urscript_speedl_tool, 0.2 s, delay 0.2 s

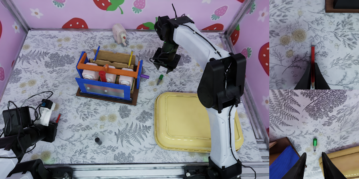R 147 622 439, 0 100 2, 90 1 -44, 38. L -314 679 189, 9 86 50, 98 0 -18, 7. Camera 696, 2 88 47, 100 -3 0

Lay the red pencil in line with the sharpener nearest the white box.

speedl(in_tool([0.000, 0.000, 0.000, 0.00, 0.00, 0.00]), a=5) # right
rq_move(146) # right
speedl(in_tool([0.194, -0.003, -0.073, 0.01, 0.05, 0.02]), a=5) # left
rq_move(255) # left
